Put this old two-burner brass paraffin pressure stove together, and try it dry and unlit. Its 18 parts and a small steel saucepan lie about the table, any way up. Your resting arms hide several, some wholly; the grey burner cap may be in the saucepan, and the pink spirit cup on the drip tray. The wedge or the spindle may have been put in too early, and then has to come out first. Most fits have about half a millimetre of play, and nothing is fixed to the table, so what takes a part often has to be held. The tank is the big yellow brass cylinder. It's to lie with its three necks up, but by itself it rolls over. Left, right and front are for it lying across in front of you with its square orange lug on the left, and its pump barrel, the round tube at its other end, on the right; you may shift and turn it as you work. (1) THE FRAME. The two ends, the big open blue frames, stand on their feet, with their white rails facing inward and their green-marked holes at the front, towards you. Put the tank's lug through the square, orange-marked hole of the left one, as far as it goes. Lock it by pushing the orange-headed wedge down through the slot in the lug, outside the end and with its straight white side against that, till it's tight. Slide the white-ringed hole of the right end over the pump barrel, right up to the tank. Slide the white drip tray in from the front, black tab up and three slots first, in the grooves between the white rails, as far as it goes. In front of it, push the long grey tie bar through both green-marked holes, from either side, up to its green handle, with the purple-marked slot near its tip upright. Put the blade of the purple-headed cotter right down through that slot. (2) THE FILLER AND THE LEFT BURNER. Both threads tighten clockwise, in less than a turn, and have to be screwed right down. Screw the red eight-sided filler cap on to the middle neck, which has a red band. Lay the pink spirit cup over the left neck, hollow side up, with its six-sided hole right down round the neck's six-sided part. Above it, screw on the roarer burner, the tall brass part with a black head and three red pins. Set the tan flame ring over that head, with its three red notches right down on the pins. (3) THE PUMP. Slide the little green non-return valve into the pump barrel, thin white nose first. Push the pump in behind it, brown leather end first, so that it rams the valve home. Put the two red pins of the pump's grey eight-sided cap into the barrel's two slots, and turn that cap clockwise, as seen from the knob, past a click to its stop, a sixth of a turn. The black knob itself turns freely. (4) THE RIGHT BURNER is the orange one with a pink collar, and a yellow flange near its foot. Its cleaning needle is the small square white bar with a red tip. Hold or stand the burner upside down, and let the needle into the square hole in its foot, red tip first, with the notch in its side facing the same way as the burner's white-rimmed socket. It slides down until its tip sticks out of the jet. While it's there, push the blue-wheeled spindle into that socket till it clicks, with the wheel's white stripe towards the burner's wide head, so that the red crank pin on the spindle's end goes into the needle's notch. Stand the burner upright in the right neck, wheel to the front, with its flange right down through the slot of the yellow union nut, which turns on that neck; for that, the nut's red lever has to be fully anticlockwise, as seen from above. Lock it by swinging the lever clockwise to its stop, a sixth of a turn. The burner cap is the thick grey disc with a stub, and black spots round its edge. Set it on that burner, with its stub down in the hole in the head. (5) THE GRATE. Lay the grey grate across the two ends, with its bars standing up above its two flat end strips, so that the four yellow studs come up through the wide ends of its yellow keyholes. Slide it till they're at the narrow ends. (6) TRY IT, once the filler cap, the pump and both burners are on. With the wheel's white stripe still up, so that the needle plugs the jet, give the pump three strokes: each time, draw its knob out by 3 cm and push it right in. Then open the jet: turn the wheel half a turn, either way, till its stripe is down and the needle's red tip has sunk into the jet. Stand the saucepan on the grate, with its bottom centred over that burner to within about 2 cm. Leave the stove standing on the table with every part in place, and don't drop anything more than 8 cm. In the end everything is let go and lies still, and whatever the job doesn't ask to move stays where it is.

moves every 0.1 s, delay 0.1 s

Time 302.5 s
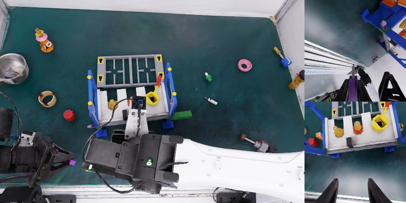C563 R496644296485579560599516503049 L461650281564574519536449578011

R473517486517488497500 L502505500492487489490
R473518486517489498500 L503503508493488489490
R472518484517489499500 L502503513492487489490
R474522481517489499500 L503501518492488490490
R476524481517490500500 L503496523492488490490
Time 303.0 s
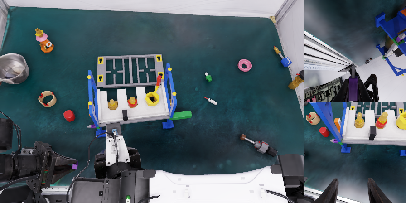C563 R486653288477570568597510522049 L461656280569570519517458589011

R477525480517490500500 L503494526492489489490
R483517487514493501500 L502494521495491491490
R490506495510497502500 L504491528493491489490
R496497503507500503500 L506488535490489487490
R498494505505501503500 L508487544486489485490
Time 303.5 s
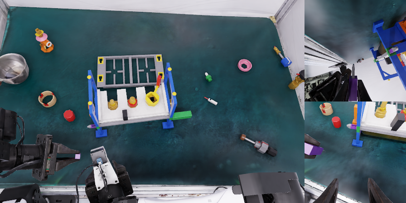C563 R479662281471562573594505534049 L462657286573565518503470595011

R500496504505500502500 L509483548488489486490
R501497503504500501500 L509481545493491487490
R502498503504501501500 L509482539495492489490
R502498503503501501500 L509483533497494490490
R501498502 L508484529497496492490
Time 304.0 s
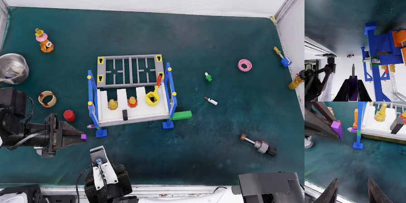C563 R479661282470559575594505534049 L464656298580559514490491599011

L507485526498496492490
L506486523499497493490
L505487520499497494490
L505487519499498494490
L505487519500498494490
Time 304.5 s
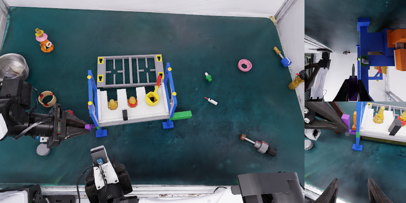C563 R479661282470558576594505533049 L466656304582555513486498599011

L505487518500498494490
L504487515501499495490
L503487512502499496490
L503487510502499497490
L502488509502500497490
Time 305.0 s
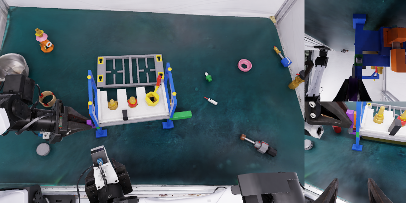C563 R479661282470558576594505533049 L467656307584553513484501599011

L502488509502500497490
L502488509503500497490
L501491506502500497490
L501495502
L500497501
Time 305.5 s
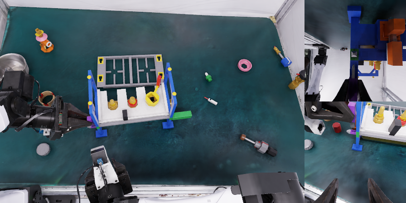C563 R479661282470558576594505533049 L468653309585551514485499599011

L500499501
hold
hold
hold
hold
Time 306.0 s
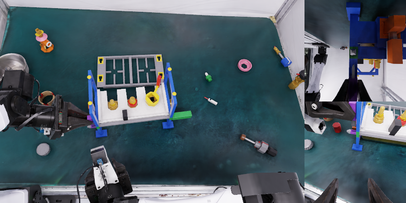C563 R479661282470558576594505533049 L468653309585550513485500599011

L500503499
L499506499500500499490
L499509498
L499511498501500498490
L498510498
L498507498
L499505499
L499504498
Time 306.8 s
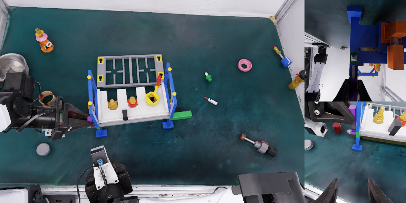C563 R479661282470558576594505534049 L468654309586549513485500599011

L499504498
L499504498
L499504498
L499502500
hold
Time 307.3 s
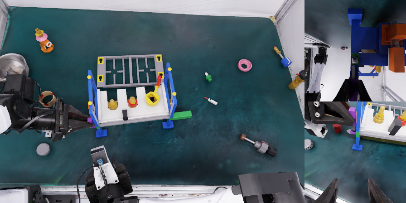C563 R479661282470558576594505534049 L468655309586549513485500599011

hold
hold
hold
hold
L500499501500500502490
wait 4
L500501501
L500503501
L499504501
L500506501
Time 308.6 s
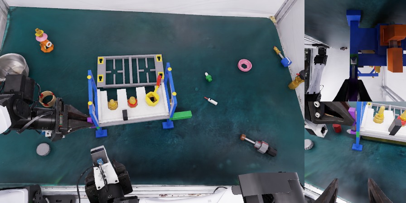C563 R479661282470558576594505534049 L467656309586549514485499599011

L500507501
L500509500
L500509499
L501509498
L501508497
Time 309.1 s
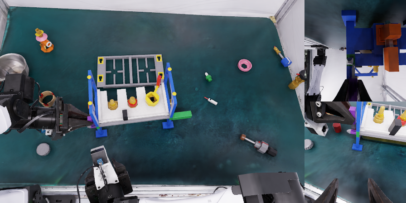C563 R479661282470558576594505534049 L467656310586549516484496599011

L501508497497500502490
L500508496497500502490
L500508496
L500507497
L500506497
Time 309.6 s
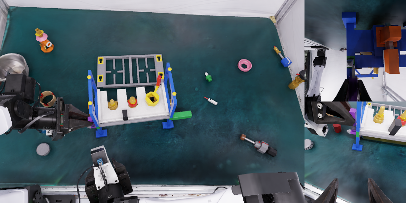C563 R479661282470558576594505534049 L467657310585550515484496599011

L500504497
L500503497
L500502497
L500502497
L500502497
L501501497
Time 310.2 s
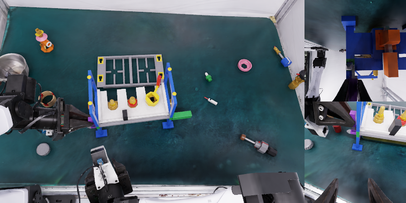C563 R479661282470558576594505534049 L467658310585551515484497599011

L501500497
L501499497
L501499498
hold
hold
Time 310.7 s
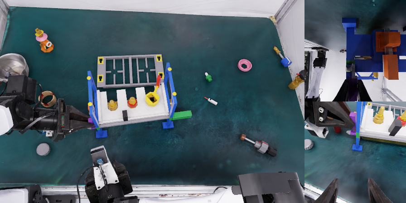C563 R479661282470558576594505534049 L467658310585551515484498599011

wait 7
L500495501
L500493500
L500490501
L499488502
L500489501
L501490500503499499490
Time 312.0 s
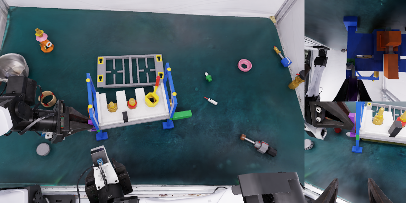C563 R479661282470558576594505534049 L468657308585551513484501599011

L501492501503499499490
L500494501
L500496504
L499496506504499499490
L499496507504499499490
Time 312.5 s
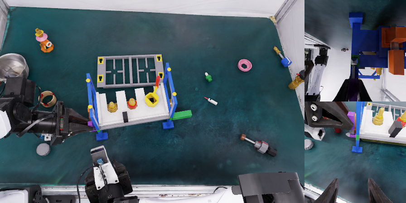C563 R479661282470558576594505534049 L468656306585551513484502599011

L499496508505499499490
L499496508505499499490
L499496507504500499490
L500497505503500500490
L500498504
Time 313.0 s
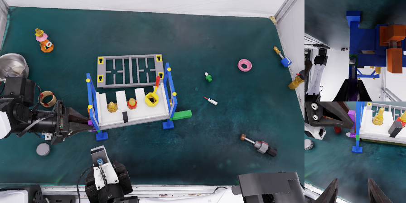C563 R479661282470558576594505534049 L468655307585551514484500599011

L500498503
L499498503
L500498502
L500498502
hold
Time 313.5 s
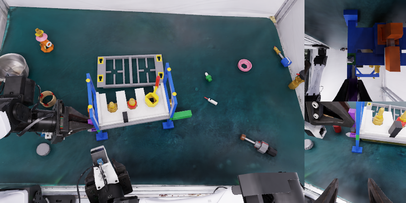C563 R479661282470558576594505534049 L468655308585551515484499599011

hold
hold
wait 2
L500502497500498500490
L500503494500496500490
L500503494500497500490
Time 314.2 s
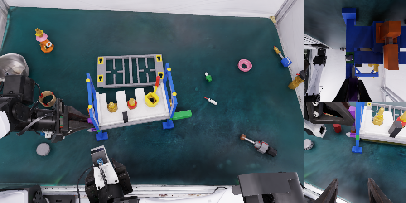C563 R479661282470558576594505534049 L468654308585550516483498598011

L500505494
L500506497
L500506497
L500506497
L499507497
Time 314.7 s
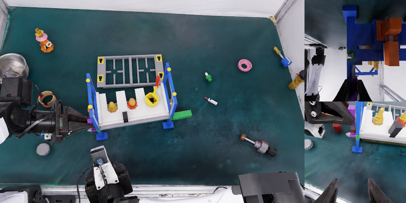C563 R479661282470558576594505534049 L468654308585550518481497598011

L499506497
L500504498
L500503499
hold
hold
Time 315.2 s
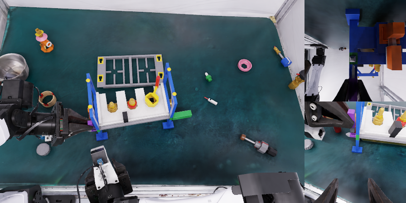C563 R479661282470558576594505534049 L468655307585550518480498598011

hold
L500503500
L500504500
L500505500
L500505500
L500505501
L500505501
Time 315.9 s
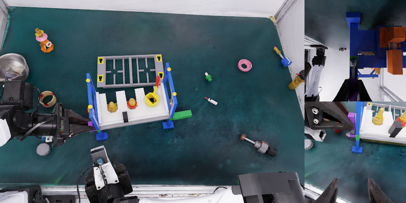C563 R479661282470558576594505534049 L468656307585550518480498598011

L500505501
L500505500
L500504500
L500503500
L499503500
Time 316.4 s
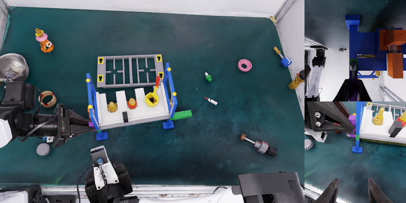C563 R479661282470558576594505534049 L468658307585550518481498598011

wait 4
L499504500
L499508500
L499507500
L499507500
L499506500499500501490
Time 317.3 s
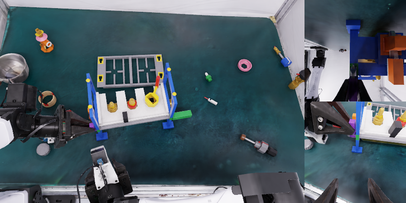C563 R479661282470558576594505534049 L468660307585550518481499598011

L499507500
L498507499500500502490
L498507499
L498508499500500503490
L498508499500500503490
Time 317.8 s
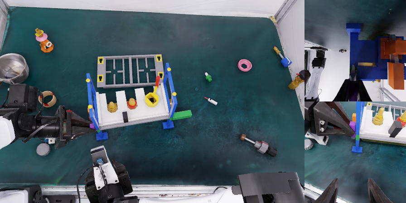C563 R479661282470558576594505534049 L469661307585550517481499598011

L497508499500500504490
L497508499500500504490
L497508499499500503490
L497507499499500503490
L497507499499500503490
L498507498499500504490
L498507498499500504490
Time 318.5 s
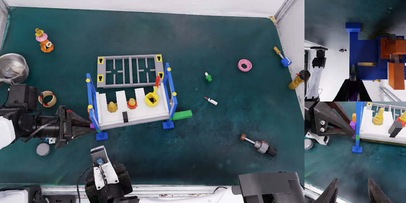C563 R479661282470558576594505534049 L469661307586549517481499598011

L497507498499500504490
L497507499499499504490
L497507499499499504490
L497507499499499504490
L496507499499499504490
L498503500500500502490
L500500501500500500490
L500500500500500500525
L500500500500500500525
L500499500500500500520
L502494502
L503491502501501496500
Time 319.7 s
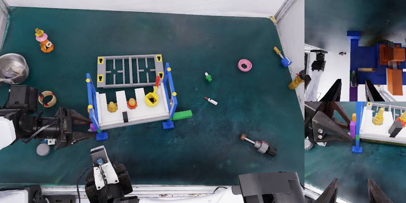C563 R479661282470558576594505534049 L468663306583553517480500598035

L503491502501501496500
L502486501501501496500
L500481501502501496500
L496470500502501497500
L493461498502501497500
L494467498
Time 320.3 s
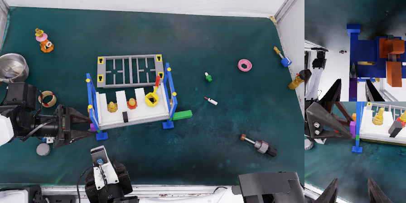C563 R479661282470558576594505534049 L467659307584552517481499598035

L498480495
L501492492497501498500
L501494494
L501494498
L501494499
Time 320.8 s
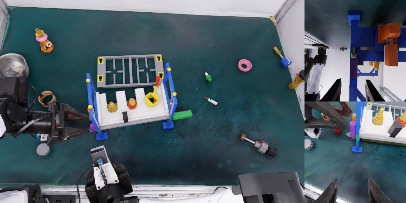C563 R479661282470558576594505534049 L466654306584551516482500598035

L500494501
L500494501
L500496501
hold
hold
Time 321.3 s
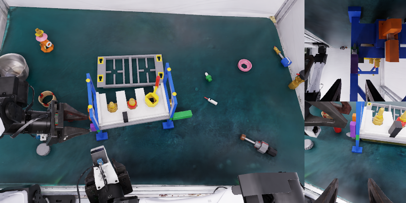C563 R479661282470558576594505534049 L466652306585550516482499598035

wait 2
L498502502505504505508
L496503503509507511508
L494505504512511516505
L493509503513512520500
L492513501513514522500
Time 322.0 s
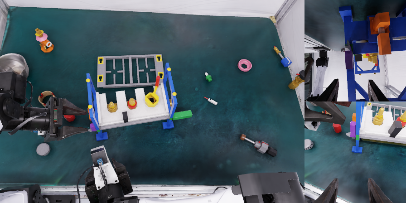C563 R479661282470558576594505534049 L465650308582554517487489599043

L490515501512514523500
L488516502512515523500
L487516503512515524500
L486518503512516524500
L485518503512516524500
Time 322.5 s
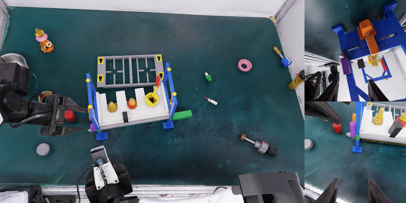C563 R479661282470558576594505534049 L463652309571569514508471595043

L484518504512517524500
L484517505512517524500
L483517507512517524500
L482517508512518524500
L481517509512518524500
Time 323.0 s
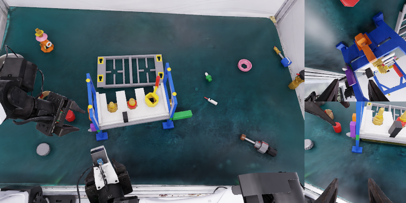C563 R479661282470558576594505534049 L459656310556582513534463586043

L481517510512518524500
L481516511512519524500
L480516513512519524500
L480515515512519524500
L480515516512519525500
